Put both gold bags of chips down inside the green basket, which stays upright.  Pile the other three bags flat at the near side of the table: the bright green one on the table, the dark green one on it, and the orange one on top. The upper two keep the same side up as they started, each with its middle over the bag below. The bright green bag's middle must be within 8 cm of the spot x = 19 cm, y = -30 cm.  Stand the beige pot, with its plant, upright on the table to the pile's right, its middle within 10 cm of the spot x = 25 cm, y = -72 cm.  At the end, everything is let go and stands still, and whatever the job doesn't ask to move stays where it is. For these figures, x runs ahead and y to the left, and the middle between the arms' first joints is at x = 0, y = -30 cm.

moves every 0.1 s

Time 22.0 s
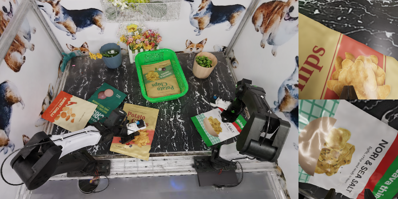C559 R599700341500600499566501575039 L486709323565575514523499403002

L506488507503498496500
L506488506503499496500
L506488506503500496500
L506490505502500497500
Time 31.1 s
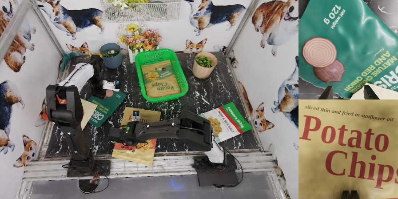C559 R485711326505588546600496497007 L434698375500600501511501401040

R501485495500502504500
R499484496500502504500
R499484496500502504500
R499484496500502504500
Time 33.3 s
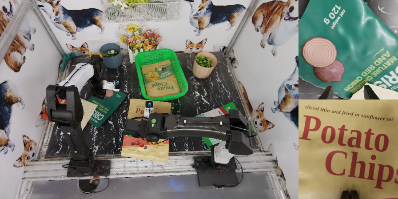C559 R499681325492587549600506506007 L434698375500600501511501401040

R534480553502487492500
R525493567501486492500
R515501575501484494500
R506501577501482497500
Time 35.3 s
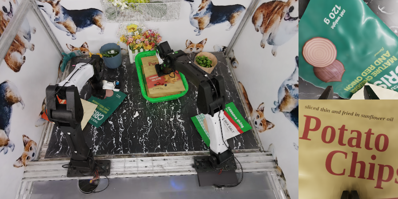C559 R518693412486589544594498534007 L434698375500600501511501401040

R491545517504497503500
R492540518505498503500
R493534516505498503500
R494531514504498503500
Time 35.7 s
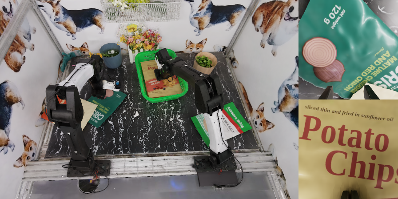C559 R517703414485588544594499534007 L434698375500600501511501401040

R495524513503498502500
R496519511503498502500
R497514510502498502523
R498511509502498502523
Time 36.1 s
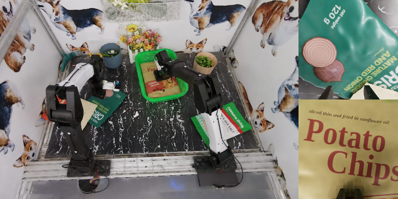C559 R516706415484588546594499534022 L434698375500600501511501401040

R498511508502498501514
R498511508
R499511507
R499511507
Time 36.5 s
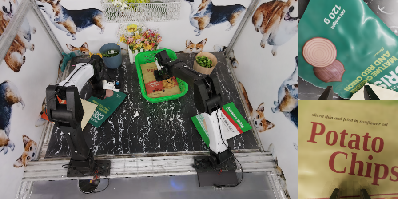C559 R516705415484587546594499535029 L434698375500600501511501401040

R498512507
R499512506
R500511503
R500506501
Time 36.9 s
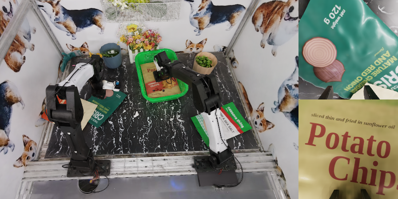C559 R515708416483587546593499536029 L434698375500600501511501401040

hold
hold
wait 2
R501491500
R501484500
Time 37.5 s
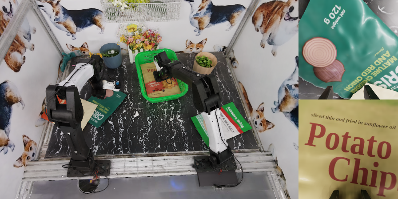C559 R515709416482587546593499537029 L434698375500600501511501401040

R501469498
R501454497
R504443490
R509435482
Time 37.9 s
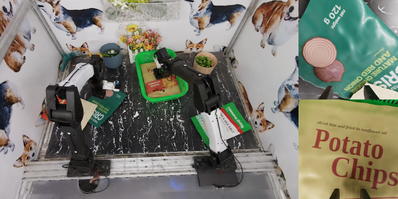C559 R515703417483587546593499537029 L434698375500600501511501401040

R514430471
R517425467501500501500
R527435459500498500511
R536451452496496498511
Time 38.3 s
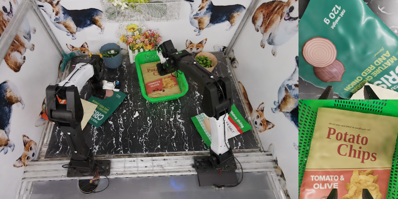C559 R518685410482586547593500537034 L434698375500600501511501401040

R549473445492493494506
R556485444490490493500
R558492441490488492500
R557492441490486493500
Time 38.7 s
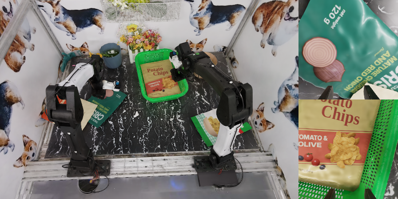C559 R539682393485592536590497543039 L434698375500600501511501401040

R555492441491485493500
R554494442491484493500
R553500441490484493500
R553505440489484493500
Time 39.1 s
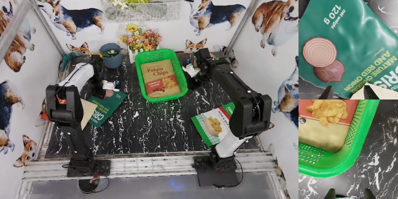C559 R558683378489596526585496553039 L434698375500600501511501401040

R551511440489484494500
R551515440489484494500
R549518442490483494500
R547519444490483494500
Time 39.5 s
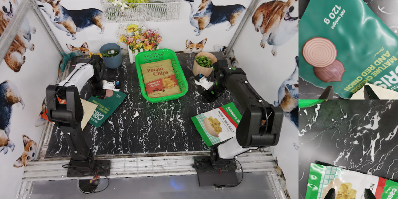C559 R577690362493599513579497562039 L434698375500600501511501401040

R546520446490483494500
R546520447491483494500
R541517453492484494500
R535513459493485494500
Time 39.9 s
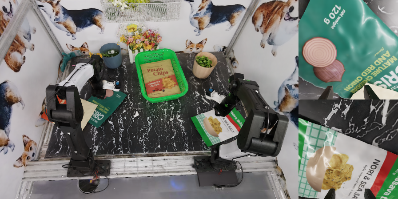C559 R591698348495600504573501568039 L434698375500600501511501401040

R525507472496487495500
R517503479497489496500
R508499486498491497500
R503496489499494498500
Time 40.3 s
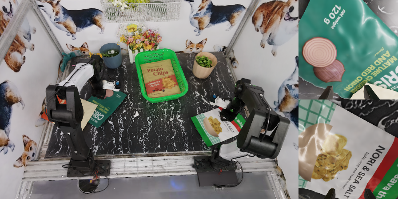C559 R599702343498600500566501575039 L434698375500600501511501401040

R499495491499496498500
R498494491
R498494491
R498494490
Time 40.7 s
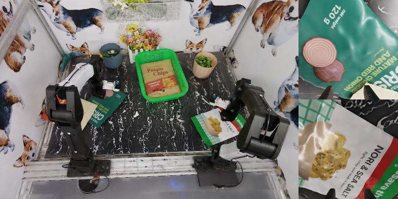C559 R599701343500600502564499577039 L434698375500600501511501401040

R498495491
R498498492
R498500494497500501500
R498501496
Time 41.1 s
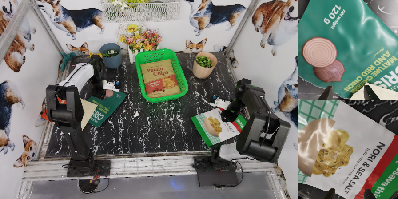C559 R599700342500600501564499577039 L434698375500600501511501401040

R499501498
hold
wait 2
R499508501
R499516501
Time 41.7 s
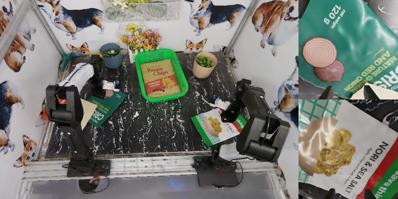C559 R598701340500600499564501577039 L434698375500600501512501401040

R498530502
R499539506
R500539508
R503534512504501498500
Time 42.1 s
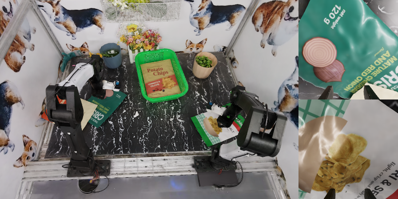C559 R597712338498600495563505577039 L434698375500600501512501401040

R504526514505501498500
R504521514505501498500
R503514512505501498500
R503513510504501499500
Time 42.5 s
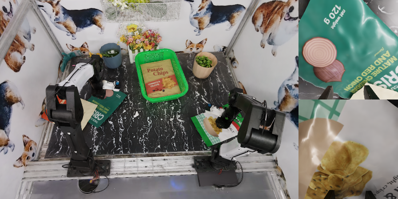C559 R597716338498600496563504577039 L434698375500600501512501401040

R503512510504501499500
R503511510504501499500
R503511510504501499480
R503511510504501499480
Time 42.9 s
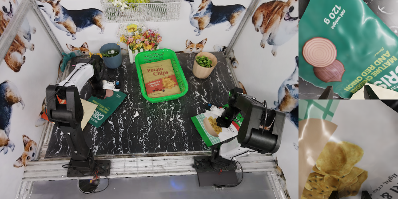C559 R598716340500600498563502578026 L434698375500600501512501401040

R500510507502501500475
R498509503501501501485
R497509502500501502493
R497508502
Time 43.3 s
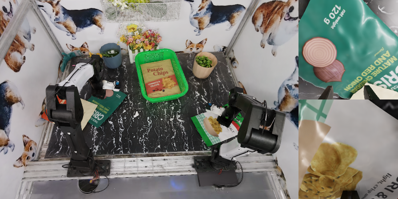C559 R599716341501600499563500578007 L434698375500600501512501401040

R497498501
R497487502
R497479502
R498471503
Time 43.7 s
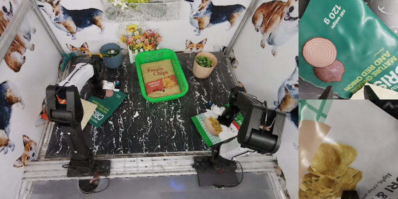C559 R598713340500600498563502578006 L434698375500600501512501401040

R498476504
R498484503
R497493502
R498495503
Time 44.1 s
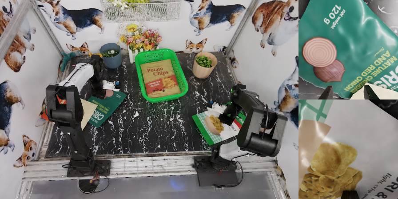C559 R598710340500600497563502578006 L434698375500600501512501401040

R498495505
R499495506503501501500
R499495506503501500500
R499496506
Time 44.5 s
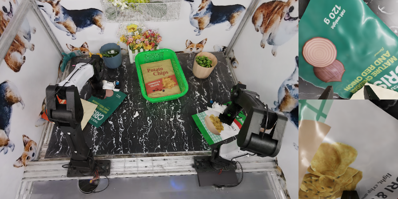C559 R598709341500600498563501577006 L434698375500600501512501401040

R499497504
R500498503
hold
R500500501500500500505
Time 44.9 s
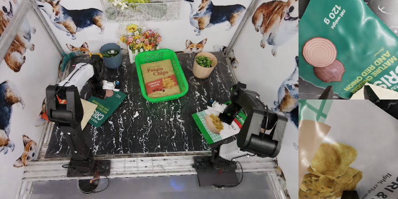C559 R598708341500600499564501577006 L434698375500600501512501401040

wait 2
R492500499
R484499498500501500500
R464498495500503500500
R449499489499505501500
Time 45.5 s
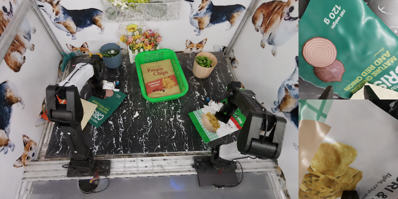C559 R591707343501600502562498578006 L434698375500600501512501401040

R433501482497508501500
R428502479496511501500
R426502480496514501500
R428502481496517500500
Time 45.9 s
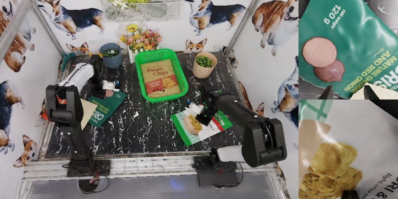C559 R565705338499600502561499580006 L434698375500600501512501401040

R429501483497518500500
R428500488498519500500
R427500491498519500500
R427501493499519499500
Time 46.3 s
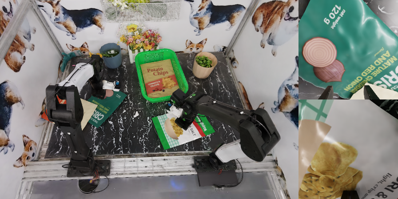C559 R543704333499600500566500576006 L434698375500600501512501401040

R426502494499518499500
R426502495499517499500
R431504498499517498500
R436506500499516498500
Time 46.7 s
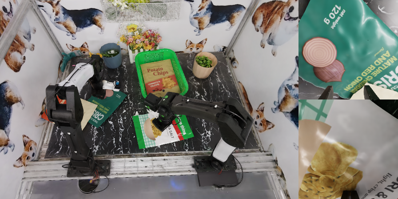C559 R513703331498600500574502567006 L434698375500600501512501401040

R452513502499514497500
R465520502499511496500
R483528502499508496500
R491533503500506496500
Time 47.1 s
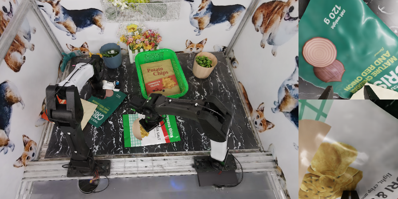C559 R501707331499600499580502560006 L434698375500600501512501401040

R498532503501504497500
R499532504501502498500
R501527502
R502522502
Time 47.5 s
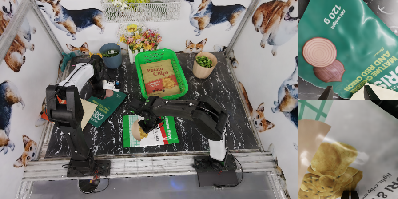C559 R500711331499600499581502558006 L434698375500600501512501401040

R502517502501500498524
R503514502501500498524
R504513502501500497515
R505513501501500497500
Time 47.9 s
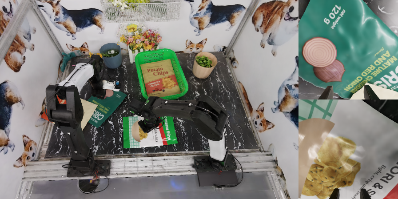C559 R499713331498600499581502558029 L434698375500600501512501401040

R504512501500500497500
R504511501
R503510501
R503509501
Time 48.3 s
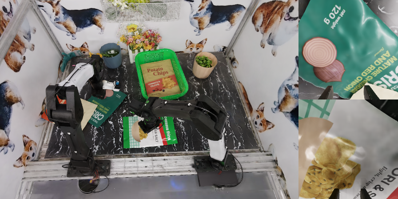C559 R499714331499600499581502558029 L434698375500600501512501401040

R504508501
R503505501
R502502502
R501501502
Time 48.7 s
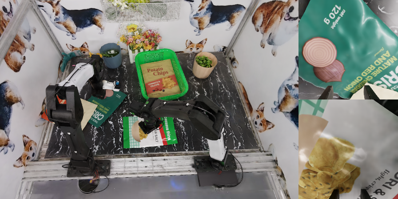C559 R500715331500600498581501558029 L434698375500600501512501401040

hold
hold
hold
hold
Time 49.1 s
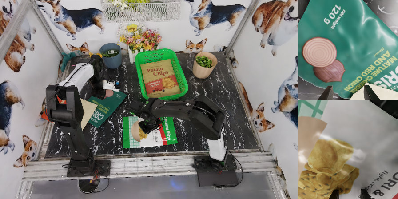C559 R500715331500600499581500558029 L434698375500600501512501401040

hold
R500492500 L499509499
R500484500 L498518498
R501465501500500500516 L498532496499501500500
R500446503500500501516 L497541497
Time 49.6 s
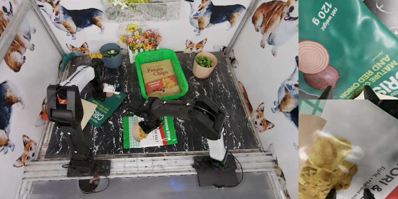C559 R500713331502600498581499558041 L434704373500600499511499401040

R505427510502502503508 L497542502
R512414515503503503500 L497541505
R523409521504504503500 L498536508
R531411525504504502500 L497534506
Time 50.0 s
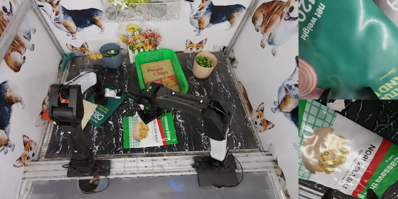C559 R500691338497600502584501554045 L434713373500600500511500401040

R543428532505505500500 L497525505
R550441538506505499500 L497519503
R555459546508506500500 L497513502
R554469551509506501500 L497512500
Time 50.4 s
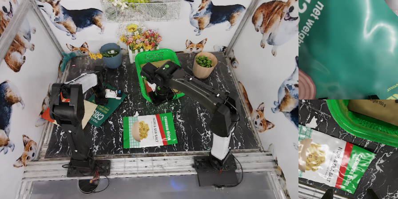C559 R512677351498600507589499546045 L434715373500600501511501401040

R552476554511506503500 L497512499497501500480
R548479557513505504500 L497511499497501500480
R544479560515505505500 L497511500497501500475
R542479563517505506500 L497511499497500500485
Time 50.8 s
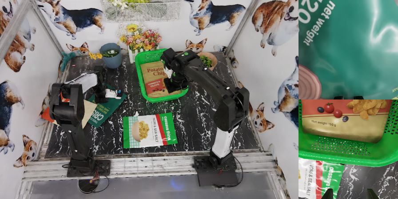C559 R530676369499599513594496535045 L434715374500600502511502401012

R540480565517505506500 L497510499497500500494
R539481568517505506500 L497509499
R538485570517505505500 L497506499
R538489570515505504500 L497503498
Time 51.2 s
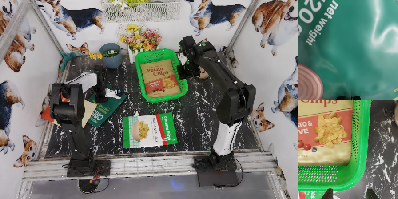C559 R547674391497596527597496522045 L433715374500600502511502401006

R538492570515505504500 L498502497497500500506
R538491571515505505500 L498501497
R537493569516505505500 L498501497
R536494568516505505500 L498501496
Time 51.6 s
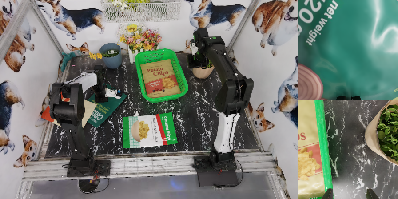C559 R562676411500593537599496511045 L433715375500600502511502401006

R530496560514504505500 L498501496
R526496554514503505500 L499501496
R516495541512501504500 L499501496
R509492531510500503500 L499501497
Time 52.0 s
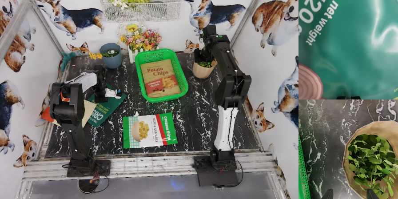C559 R572679424501590543600497504045 L433715374500600501511501401006

R501488522509499503500 L499501497
R498485516508498503500 L499501497
R497486511506498503500 L499502497
R497486510506498502500 L499502497
